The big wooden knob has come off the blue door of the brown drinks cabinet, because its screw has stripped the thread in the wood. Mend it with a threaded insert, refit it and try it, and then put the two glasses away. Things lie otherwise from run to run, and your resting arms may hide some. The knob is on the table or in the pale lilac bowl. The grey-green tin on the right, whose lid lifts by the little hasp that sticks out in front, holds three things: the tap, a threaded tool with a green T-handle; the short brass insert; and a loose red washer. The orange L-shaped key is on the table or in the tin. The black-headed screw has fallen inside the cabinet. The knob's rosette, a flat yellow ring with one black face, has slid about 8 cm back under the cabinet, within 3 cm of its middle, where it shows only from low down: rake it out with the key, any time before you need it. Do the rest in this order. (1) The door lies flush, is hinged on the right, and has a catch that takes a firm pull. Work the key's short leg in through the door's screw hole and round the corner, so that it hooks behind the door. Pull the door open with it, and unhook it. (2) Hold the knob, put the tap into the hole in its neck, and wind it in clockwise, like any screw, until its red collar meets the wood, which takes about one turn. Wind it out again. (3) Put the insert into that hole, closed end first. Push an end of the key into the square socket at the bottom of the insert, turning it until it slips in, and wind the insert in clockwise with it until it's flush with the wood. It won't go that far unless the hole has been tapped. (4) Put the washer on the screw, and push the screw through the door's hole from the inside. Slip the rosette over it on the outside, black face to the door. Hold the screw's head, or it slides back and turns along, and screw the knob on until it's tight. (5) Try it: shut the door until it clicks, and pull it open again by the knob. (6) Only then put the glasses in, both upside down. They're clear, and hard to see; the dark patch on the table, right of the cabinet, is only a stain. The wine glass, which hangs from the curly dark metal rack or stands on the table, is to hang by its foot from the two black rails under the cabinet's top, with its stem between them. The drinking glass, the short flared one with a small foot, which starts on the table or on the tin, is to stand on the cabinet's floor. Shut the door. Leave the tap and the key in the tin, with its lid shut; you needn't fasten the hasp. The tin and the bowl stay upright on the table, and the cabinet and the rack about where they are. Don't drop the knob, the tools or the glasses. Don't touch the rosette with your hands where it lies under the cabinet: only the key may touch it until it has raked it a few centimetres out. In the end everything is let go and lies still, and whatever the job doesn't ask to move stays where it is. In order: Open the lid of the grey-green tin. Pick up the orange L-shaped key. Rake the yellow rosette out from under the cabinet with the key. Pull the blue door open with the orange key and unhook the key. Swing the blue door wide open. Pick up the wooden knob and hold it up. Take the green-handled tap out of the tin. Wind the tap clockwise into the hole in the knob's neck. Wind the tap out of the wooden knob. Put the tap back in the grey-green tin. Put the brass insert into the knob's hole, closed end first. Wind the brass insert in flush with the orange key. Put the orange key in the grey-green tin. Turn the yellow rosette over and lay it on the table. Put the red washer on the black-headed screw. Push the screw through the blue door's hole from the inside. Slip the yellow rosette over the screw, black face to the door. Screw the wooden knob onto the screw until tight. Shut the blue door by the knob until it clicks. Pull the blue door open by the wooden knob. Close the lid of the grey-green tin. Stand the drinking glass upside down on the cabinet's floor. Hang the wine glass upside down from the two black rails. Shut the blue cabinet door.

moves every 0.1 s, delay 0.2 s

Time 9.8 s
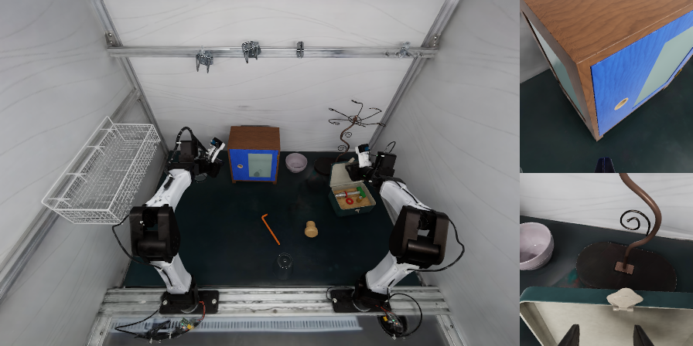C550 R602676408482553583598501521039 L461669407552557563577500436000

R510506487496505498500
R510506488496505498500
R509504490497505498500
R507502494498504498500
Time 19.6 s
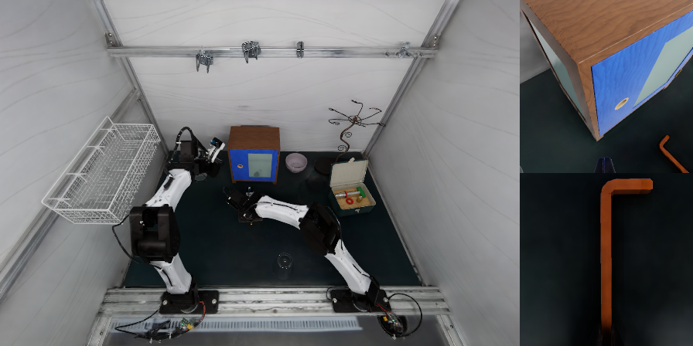C550 R490718370499591541600500505009 L461669407552557563577500436000

R496486508506501504500
R496477509519503506500
R497467509531504507500
R499463502542505508500
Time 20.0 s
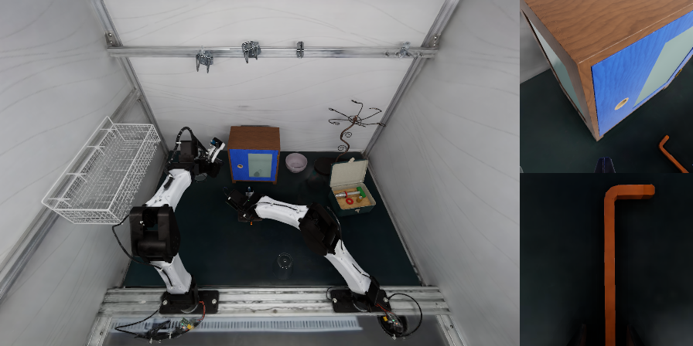C550 R489718370497590543600501504029 L461669407552557563577500436000

R498458498549506510500
R497468491547504509500
R496479487542502507500
R496488491529501504500
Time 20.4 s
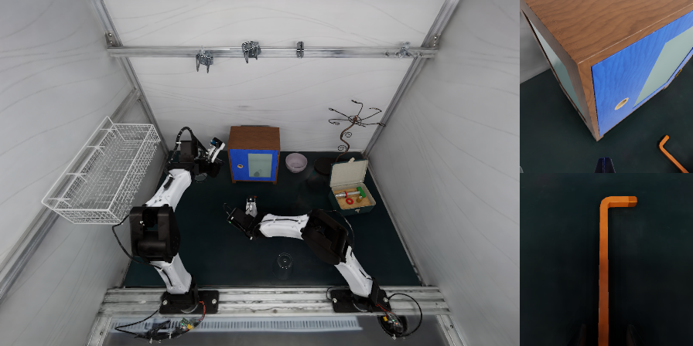C550 R491718366496570571600501505030 L461669407552557563577500436000

R497495495516500502500
R498499501507500500500
R500503502503500499500
R501504502
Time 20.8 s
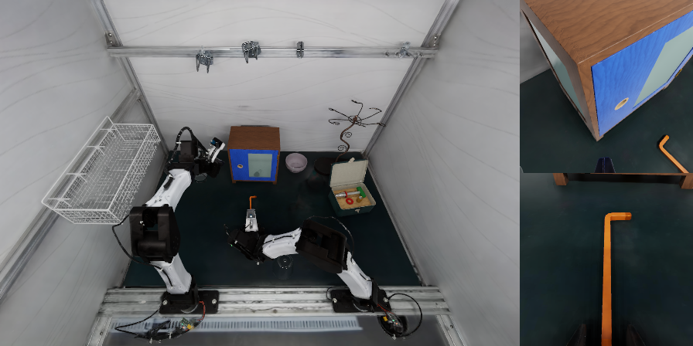C550 R490717361495547588600501505030 L461669407552557563577500436000

R502503501
R502503500
R502504500498499497500
R502504500498499497500
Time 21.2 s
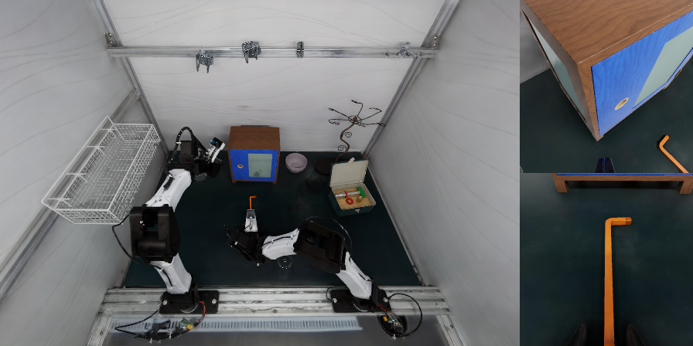C550 R490717362495544589600502505030 L461669407552557563577500436000

R502503500498499497500
R502504500498499497500
R502503500498499498500
R502503500
R502502500
R501502499499499499470
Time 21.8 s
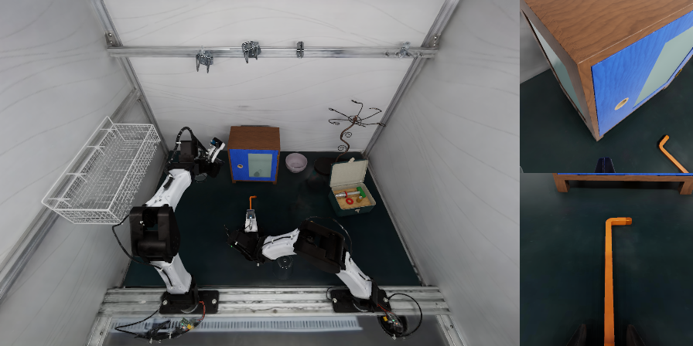C550 R490717362495544589600502505030 L461669407552557563577500436000

R501502499499499499470
R501502499499500499488
R501502499499500499495
R501502499499500499495
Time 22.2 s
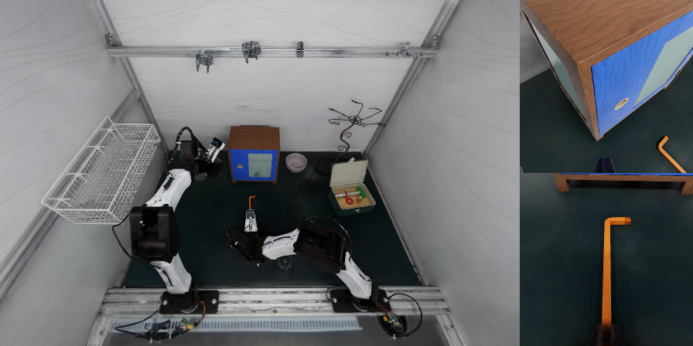C550 R490717362494545589600502505006 L461669407552557563577500436000

R501502499499500499495
R501490501498500498495
R501478502496500498495
R487475511496501502495
R474473520497501506495
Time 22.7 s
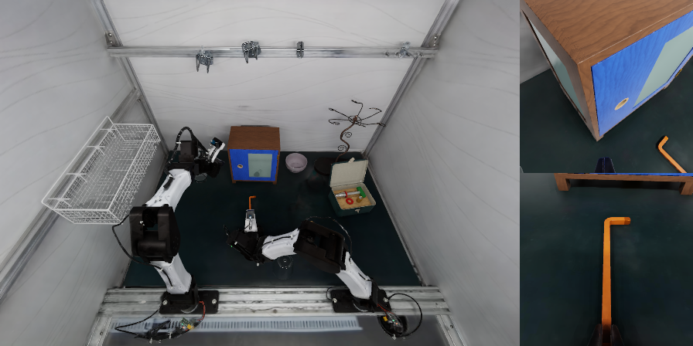C550 R490717362495545589600500505006 L461669407552557563577500436000

R474481531499501508495
R481491540502502507494
R494495537504504504494
R499496532504503503494
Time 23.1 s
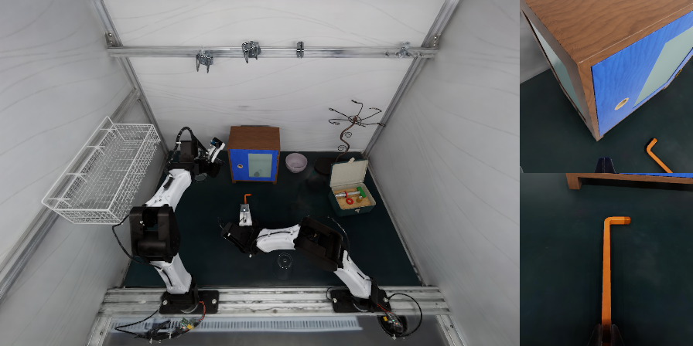C550 R484715366495552585600499507006 L461669407552557563577500436000

R500496521504502502494
R500497515504502501494
R498496512503501502494
R498495510503501502494
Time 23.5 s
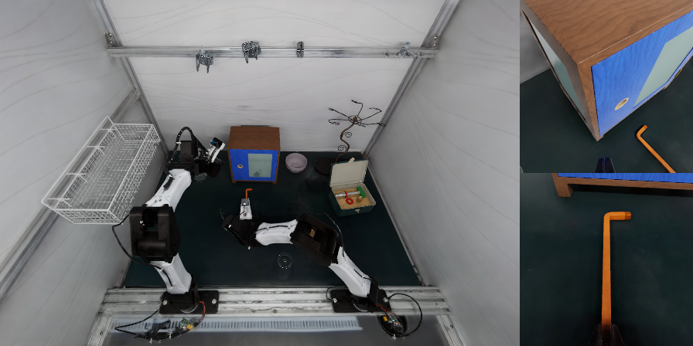C550 R485717373497551586600499504006 L461669407552557563577500436000

R499495509503501502494
R499495509503501503494
R499495509503502503494
R499495508503502503494
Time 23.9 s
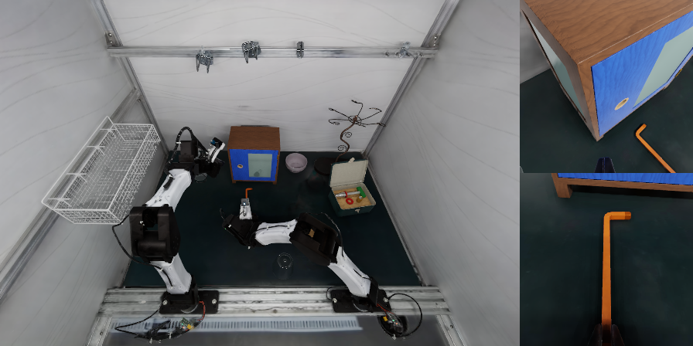C550 R485717374497551586600498504006 L461669407552557563577500436000

R499494507502501503494
R499494506
R499494504
R498495502
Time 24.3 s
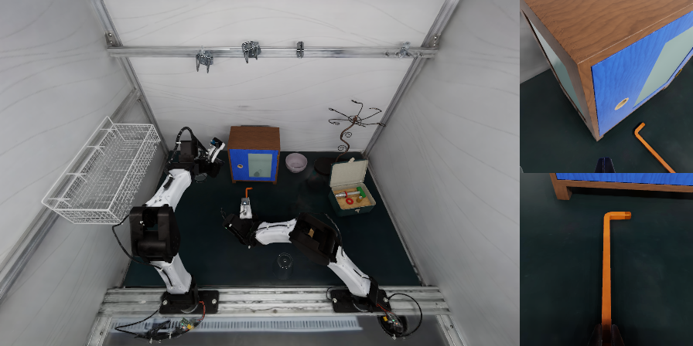C550 R485717375497550586600499504006 L461669407552557563577500436000

R498495501
R498495501
R498495501
R498495501
R498495501
R498495501
R498495501
R498495501
R498496501
R498496501
R499496501
R499496501
R499496500
R499496500
R499497500
R499497500
R499497500
R500497500
R500498501
R501498501
